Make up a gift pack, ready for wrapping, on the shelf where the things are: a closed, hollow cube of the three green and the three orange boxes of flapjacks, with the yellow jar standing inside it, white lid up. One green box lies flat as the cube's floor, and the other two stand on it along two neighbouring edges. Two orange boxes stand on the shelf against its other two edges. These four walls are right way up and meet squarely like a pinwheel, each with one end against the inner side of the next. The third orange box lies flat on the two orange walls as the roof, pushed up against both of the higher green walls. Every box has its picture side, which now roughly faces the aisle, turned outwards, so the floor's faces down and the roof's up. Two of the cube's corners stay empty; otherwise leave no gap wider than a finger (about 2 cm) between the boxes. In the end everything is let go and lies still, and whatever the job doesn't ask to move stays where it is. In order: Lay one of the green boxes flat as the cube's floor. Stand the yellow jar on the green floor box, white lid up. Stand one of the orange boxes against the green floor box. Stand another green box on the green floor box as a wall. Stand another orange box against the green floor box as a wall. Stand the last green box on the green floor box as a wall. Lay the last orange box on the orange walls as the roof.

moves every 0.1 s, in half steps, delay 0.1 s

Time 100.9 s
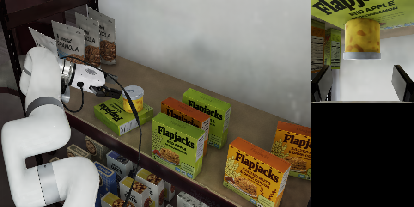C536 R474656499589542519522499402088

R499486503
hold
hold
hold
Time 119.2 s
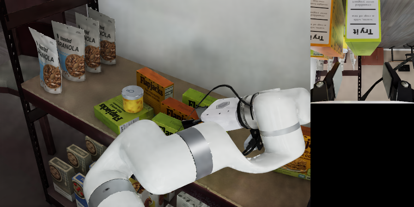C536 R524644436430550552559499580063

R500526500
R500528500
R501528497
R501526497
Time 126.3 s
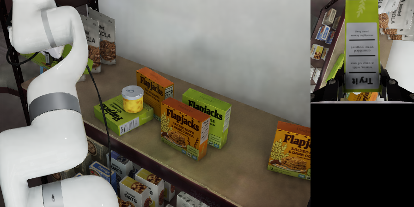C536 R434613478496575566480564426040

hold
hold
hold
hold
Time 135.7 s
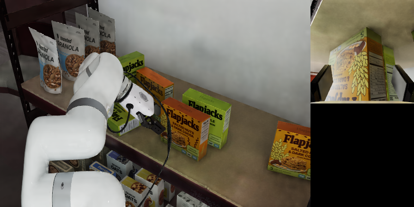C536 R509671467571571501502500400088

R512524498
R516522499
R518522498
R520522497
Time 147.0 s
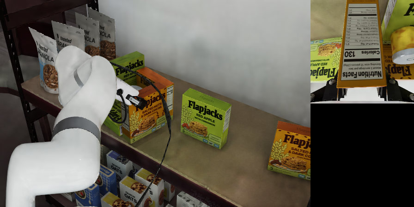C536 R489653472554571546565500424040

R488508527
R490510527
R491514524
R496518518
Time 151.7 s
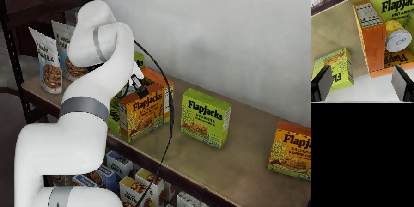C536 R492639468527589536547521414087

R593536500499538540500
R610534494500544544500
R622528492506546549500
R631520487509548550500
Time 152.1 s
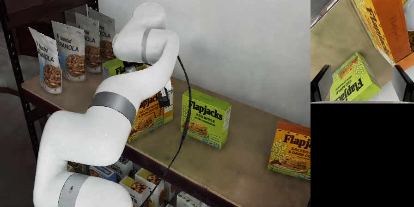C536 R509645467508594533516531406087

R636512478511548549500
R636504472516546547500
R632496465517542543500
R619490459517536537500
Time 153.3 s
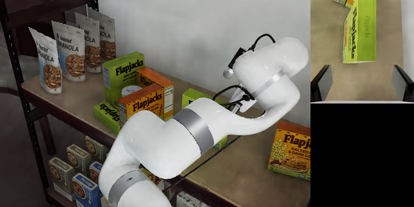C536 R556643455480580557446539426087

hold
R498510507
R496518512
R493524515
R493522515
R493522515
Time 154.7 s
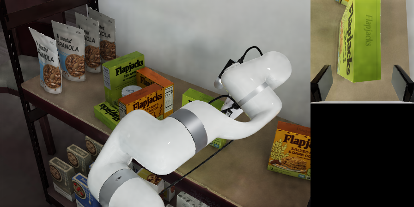C536 R553657465480580557446540426088

R491522516
R487518505
R483512493
R482500485
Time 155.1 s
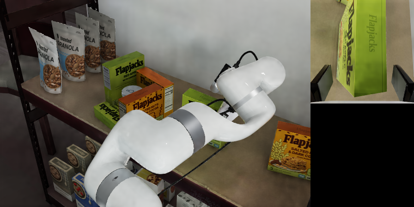C536 R550661466480580557446539426088

R480492479
R481492477500502500470
R484492478500502500470
R491496486500500500478
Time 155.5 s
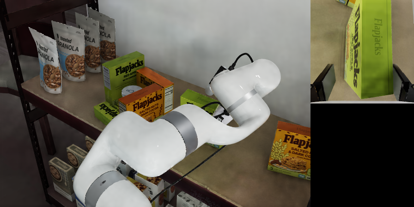C536 R546660462480580557445539426064

R491496486500500500493
R488500485
R488496485
R490496484
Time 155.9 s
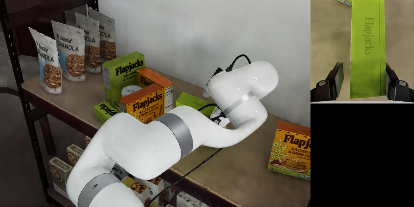C536 R544660459480580557445539426058

R491498486
R492498488
R492498488
R496498493
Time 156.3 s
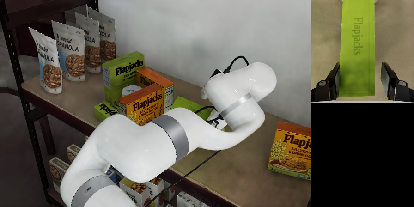C536 R543660457480580557445539426058

R499498498502500499460
R500500500500500500460
R499500498500500500460
R500500500500500500460
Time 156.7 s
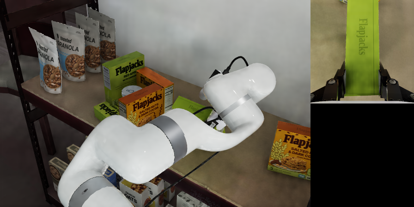C536 R543659456480580557445539426039

R500500500500500500461
R500500500500500500462
R500500500500500500462
R499490496
R495480491
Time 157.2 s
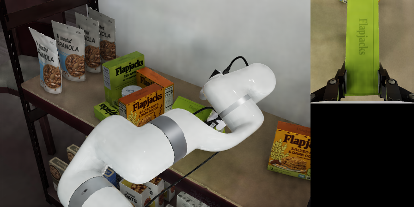C536 R542659456480580557445539426039

R494474489
R494470489
R498480494
R500490500
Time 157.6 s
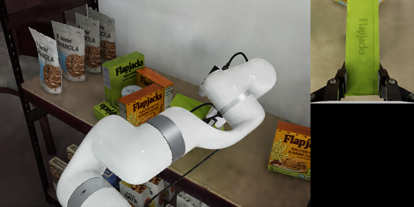C536 R541655454480580557445539426039

R500498500
hold
R485494493499502503490
R446484472494504508490
R396470445488506515490
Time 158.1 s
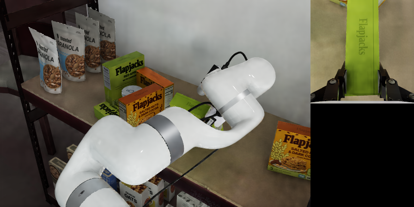C536 R537655452478581555442535426039

R360462419483510519490
R343464402481512519490
R344474391479512520490
R360486394480512515490
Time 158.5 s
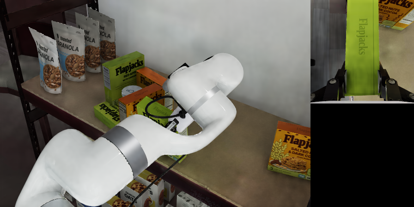C536 R510650436469584545433514428039

R392494413484510510490
R432496445491504505490
R475498477
R496500495
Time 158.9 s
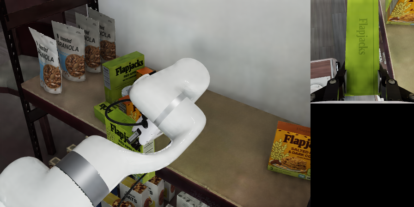C536 R491649421466586538428502431039

hold
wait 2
R497496510
R490488539497502499490
R478478577495504498490
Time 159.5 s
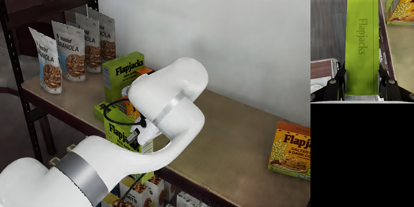C536 R490648424467586538427502432039

R458472612496502499490
R435472637496502499490
R409476648
R386480643501500502490
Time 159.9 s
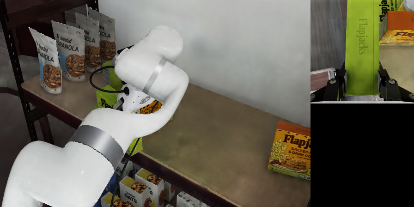C536 R477641450469587537424501435039

R377486623
R390492591501498502490
R428498556
R472502522
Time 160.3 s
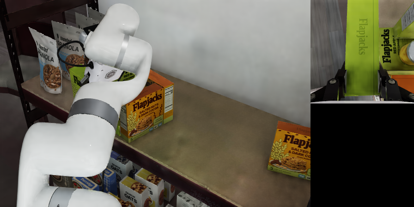C536 R457639468468587538424500435039

R494500506
hold
hold
hold
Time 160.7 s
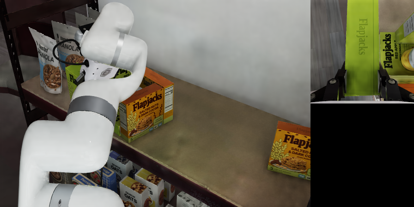C536 R455639469468587538424500435039

hold
R508502510
R515506518
R516510522
R516508522
R516508522501502502490
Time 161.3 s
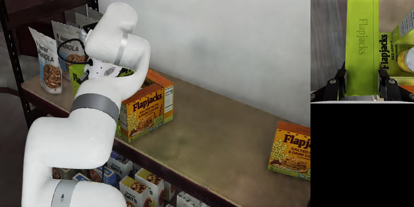C536 R458640473468587538424500435039

R516508522
R518508521
R518508521
R516510522
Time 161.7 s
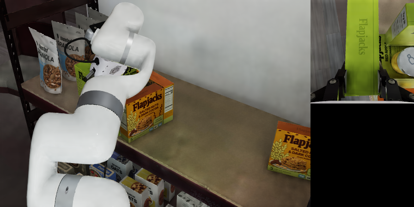C536 R461641478467586539424500436039

R516508522
R516508522
R517508524501500502490
R518510521
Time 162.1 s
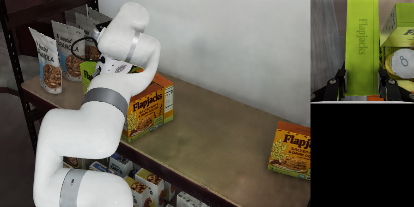C536 R464642482467586539424500435039

R520512521
R519514512
R521516505
R520514502
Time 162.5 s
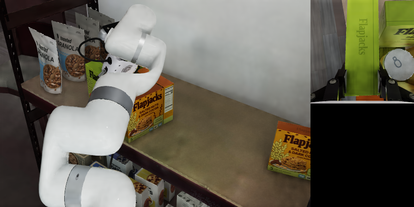C536 R468645485467586539424500435039

R515514499
R506512500
R501508497
R499504498502500499526
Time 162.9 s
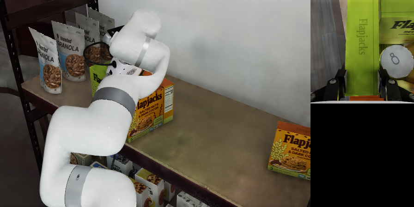C536 R470648485467586539424500436039

R499500498502500499526
R499498498500500500523
R500500500500500500508
hold
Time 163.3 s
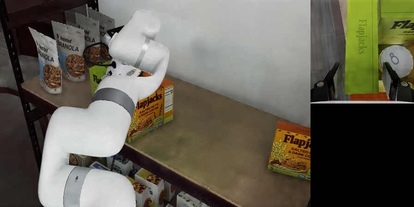C536 R470647485467586540424501436062

hold
hold
hold
R504492494
R507482491
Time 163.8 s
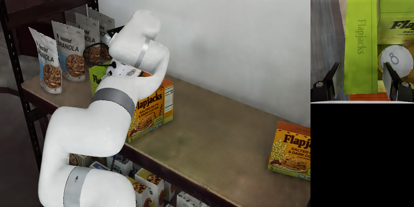C536 R471647484467586539424500435063

R509476490
R510476492
R510478492
R510478492
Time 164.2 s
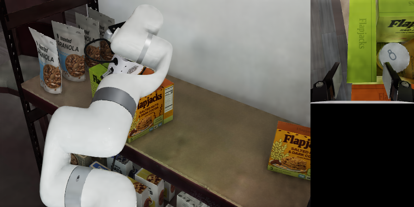C536 R472643482467586540424501435063

R510478492500500500525
R510478492500500500525
R512480492500500500518
R514480491500500500505
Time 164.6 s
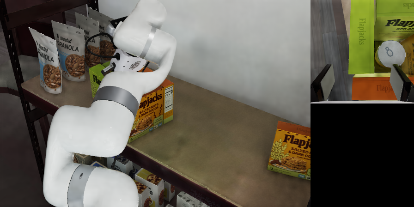C536 R474638480467586539424500435087

R514480491
R514482493
R509490497
R504498501
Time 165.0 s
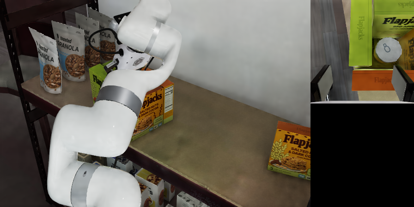C536 R477635478467586539424501435088

hold
hold
R513502500501500497500
R549512502502500489500
R597522500502502476500
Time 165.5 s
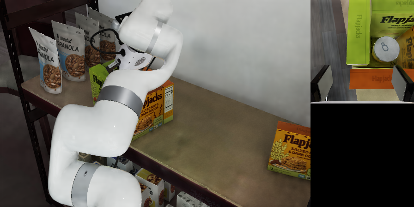C536 R480635479469586540424503435088

R640530496501504466500
R674534484498502456500
R698534468493500449500
R713530448488498447500
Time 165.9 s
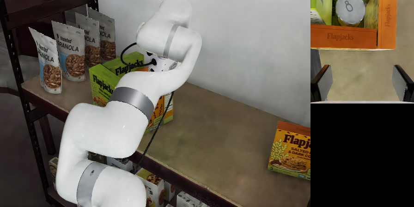C536 R518642475501592539430528435088

R716524428482496447500
R710516411474496448500
R696508399469494452500
R673502396467492459500
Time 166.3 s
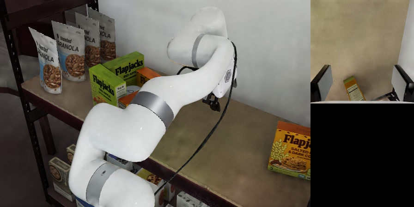C536 R558645459533591526446540426088

R647498399467494465500
R615494412469496472500
R582494431476496481500
R548496460486498490500
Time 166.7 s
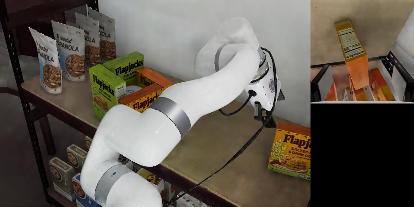C536 R587643439554584507460533415088

R516500484494500496500
hold
hold
hold
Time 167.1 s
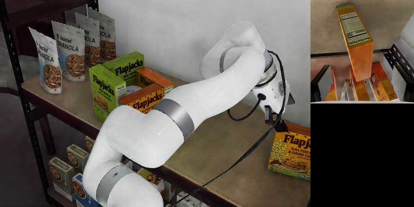C536 R591643436557582504461530413088

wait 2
R509502495
R519504487
R522510484
R521514487
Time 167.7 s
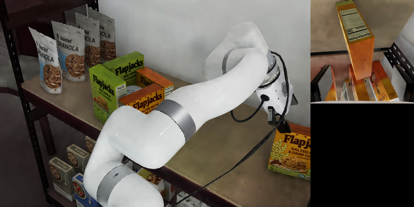C536 R593644434557582504461531413088

R518520492
R518522496
R515526499
R515526499
